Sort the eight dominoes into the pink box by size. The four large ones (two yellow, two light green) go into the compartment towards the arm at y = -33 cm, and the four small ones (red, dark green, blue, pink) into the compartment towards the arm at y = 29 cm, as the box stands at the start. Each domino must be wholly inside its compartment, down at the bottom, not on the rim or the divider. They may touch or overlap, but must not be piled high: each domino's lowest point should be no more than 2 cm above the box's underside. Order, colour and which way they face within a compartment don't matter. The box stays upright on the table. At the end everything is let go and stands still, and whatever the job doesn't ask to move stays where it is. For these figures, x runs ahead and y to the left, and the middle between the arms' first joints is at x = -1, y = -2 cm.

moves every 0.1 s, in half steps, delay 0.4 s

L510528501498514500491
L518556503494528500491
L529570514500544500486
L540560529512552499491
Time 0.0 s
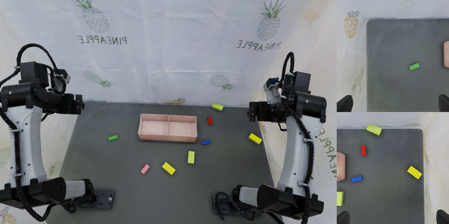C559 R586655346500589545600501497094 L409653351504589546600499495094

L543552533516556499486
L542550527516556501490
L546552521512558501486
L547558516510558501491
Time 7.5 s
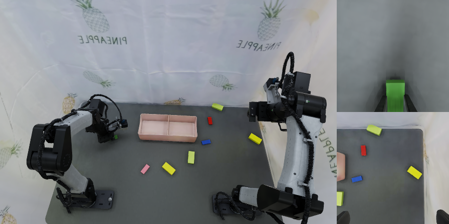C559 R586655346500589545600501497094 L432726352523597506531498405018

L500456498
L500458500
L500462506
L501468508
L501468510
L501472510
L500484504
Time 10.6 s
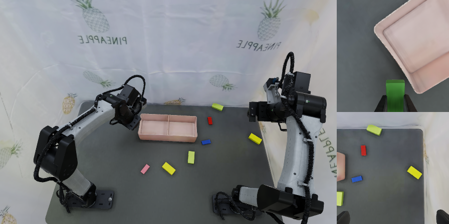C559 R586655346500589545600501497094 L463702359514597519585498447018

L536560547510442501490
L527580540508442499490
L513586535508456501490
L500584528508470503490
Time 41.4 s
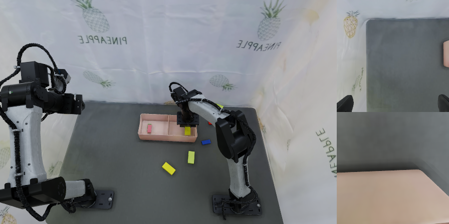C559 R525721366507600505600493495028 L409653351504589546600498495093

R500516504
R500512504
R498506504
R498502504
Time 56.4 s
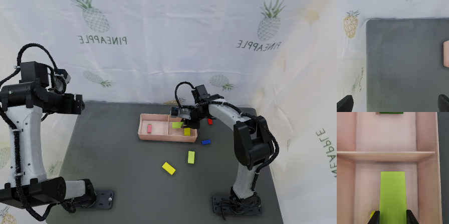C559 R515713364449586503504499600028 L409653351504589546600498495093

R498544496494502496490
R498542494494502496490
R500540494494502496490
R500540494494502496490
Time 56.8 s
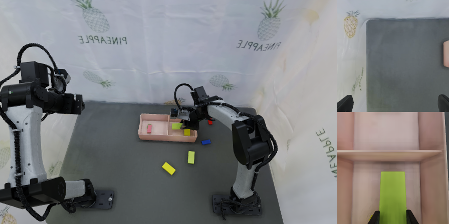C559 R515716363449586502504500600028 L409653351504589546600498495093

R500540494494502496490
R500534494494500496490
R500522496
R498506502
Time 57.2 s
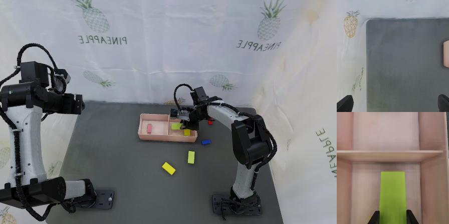C559 R515717364449586503504500600028 L409653351504589546600498495093

hold
hold
hold
hold
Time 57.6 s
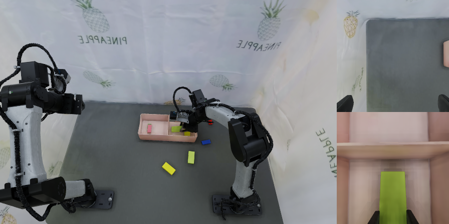C559 R515721363450587500504503600028 L409653351504589546600498495093

R500498500500500500514
R500498500500500500507
R500470500500500500505
R500442500
R511422483493498492500
R524408466487496487500
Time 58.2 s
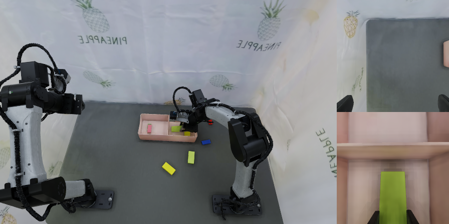C559 R515721363450587500505502600037 L409653351504589546600498495093

R543400453487492483507
R560392445491488483507
R576406446499484484505
R586424445503482486500
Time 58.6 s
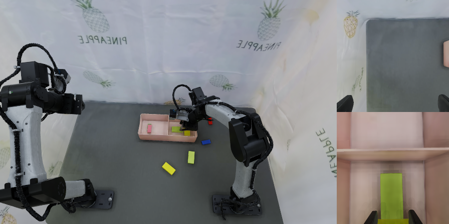C559 R515716363452588498505505600034 L409653351504589546600498495093

R596446449505482488500
R600464446505482486500
R600486448509480485500
R597500459515480485500
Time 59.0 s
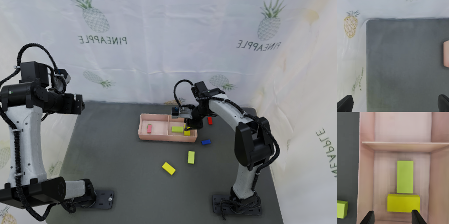C559 R522705358459591494499506600041 L409653351504589546600498495093

R584522468515480487500
R566540477515480487500
R541550485511480489500
R525546488507482491500
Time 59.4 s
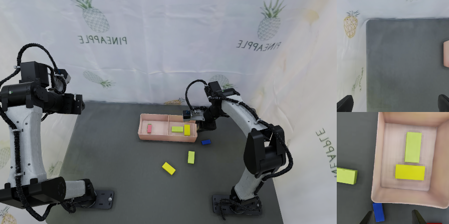C559 R536703353465593496494502600041 L409653351504589546600498495093

R516536493508486493500
R512524495506490496500
R510524493502492496500
R510524493500494496500
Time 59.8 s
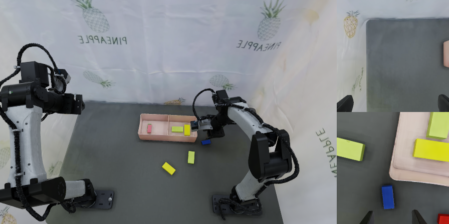C559 R543712348470595494486501599041 L409653351504589546600498495093

R509526489498494496500
R509528487496494494500
R509524487498494496500
R507524487498494496500
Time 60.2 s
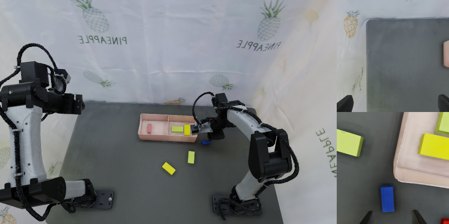C559 R544715348472596496483499599041 L409653351504589546600498495093

R507522485498494496500
R505522488496494496500
R505516488496494496500
R505510488498494496500
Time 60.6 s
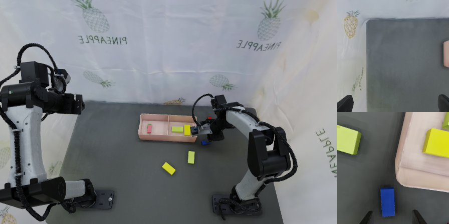C559 R545719348473596495482500598041 L409653351504589546600498495093

R505506488
R505504488
R505504488
R505502488
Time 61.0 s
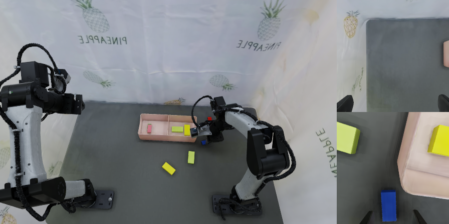C559 R545721348474596494482501598041 L409653351504589546600498495093

R505502490
R503498492
R502498494
R502498494
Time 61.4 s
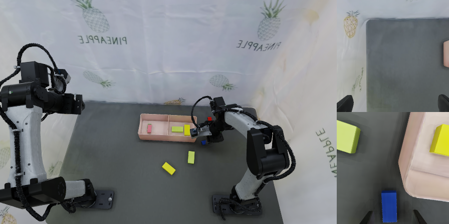C559 R545722347475597494481501598041 L409653351504589546600498495093

R500496496
R500496496
R500496496
R500496496
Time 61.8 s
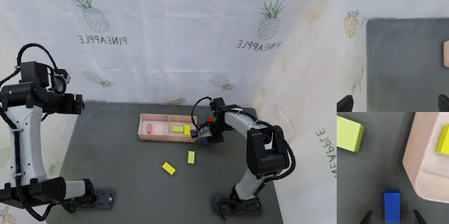C559 R545722346475597493479501598041 L409653351504589546600498495093

R500496496
R502496498
R502496498
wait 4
R498508502
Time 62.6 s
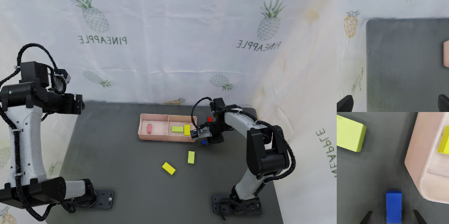C559 R545722346476597493479502598041 L409653351504589546600498495093

R498514502
R496520502
R496524504
R495528510
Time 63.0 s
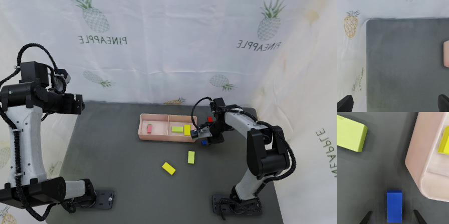C559 R545722346476597493479502598041 L409653351504589546600498495093

R493530515502498502500
R491530515
R493528515
R493526513
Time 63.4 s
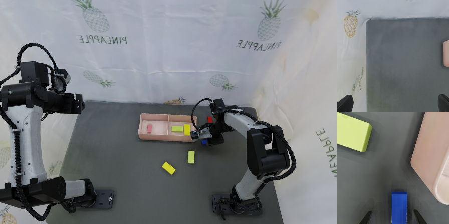C559 R546723344476597491479503598041 L409653351504589546600498495093

R495524510
R495522508
R495522508
R494518506
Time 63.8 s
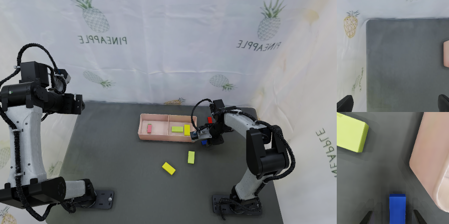C559 R545724345476597492479503598041 L409653351504589546600498495093

R494510504
R496504504
hold
hold
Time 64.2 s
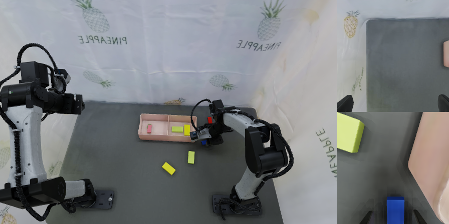C559 R545726346476597492479503598041 L409653351504589546600498495093

hold
hold
R500500498500500500460
R500500498500500500460
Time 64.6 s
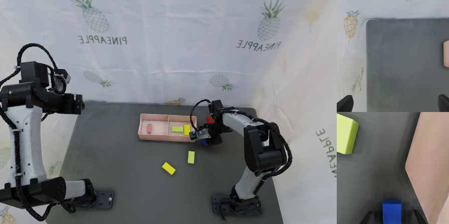C559 R545727346476597493478502598041 L409653351504589546600498495093

R500500498500500500481
R500500498500500500483
R500498498500500500483
R500498498500500500483
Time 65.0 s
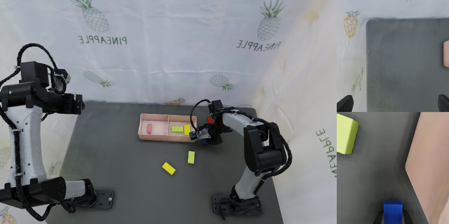C559 R545727346476597493478502598018 L409653351504589546600498495093

R495476510
R490454523
R492456523
R493464519
R500484498
R502490494494502498490
R500488498
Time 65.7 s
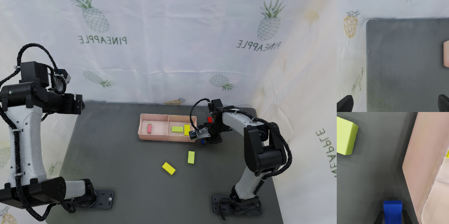C559 R543723349475597495478500597018 L409653351504589546600498495093

R500488500
R500490502
R498492504
hold
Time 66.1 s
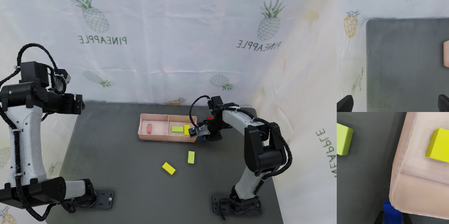C559 R544723349475597493478501597018 L409653351504589546600498495093

hold
hold
hold
hold
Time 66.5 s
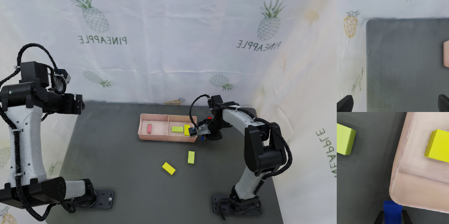C559 R543721349476597493478502597018 L409653351504589546600498495093

hold
R514464501500504500490
R528426500502508498490
R522400494498510496490
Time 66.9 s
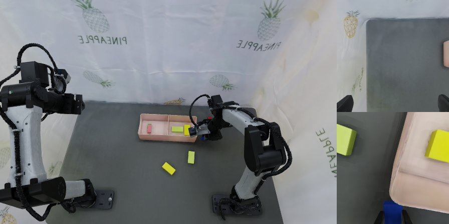C559 R543721349476597492478502598018 L409653351504589546600498495093

R511388483495512492490
R483410493500512494490
R464440505504512494490
R440470508504510494490
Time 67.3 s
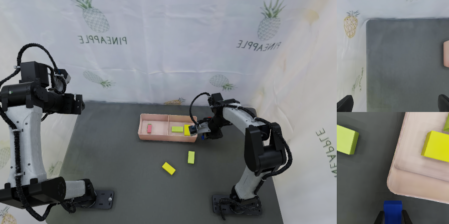C559 R544715350476597492480503598018 L409653351504589546600498495093

R431484515506512494490
R427496518501516492490
R429506517499518490490
R427506520499518490490
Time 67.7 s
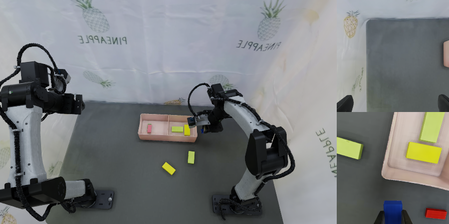C559 R538703351476597494483502599018 L409653351504589546600498495093

R427502518499518490490
R427500518499518490490
R427502516499518488490
R429504515499518488490
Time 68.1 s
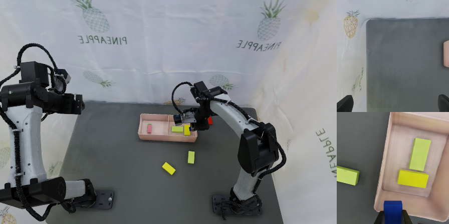C559 R521703353478597494488503599018 L409653351504589546600498495093

R429504515499518488490
R431506521503518490490
R434506525505518492490
R436514533508516495490
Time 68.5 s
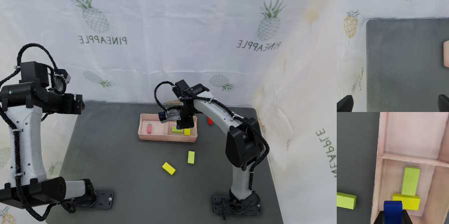C559 R506703355481598494493505600018 L409653351504589546600498495093

R437520539510514499490
R443538538512514501490
R447550538512512501490
R462562531510510501490
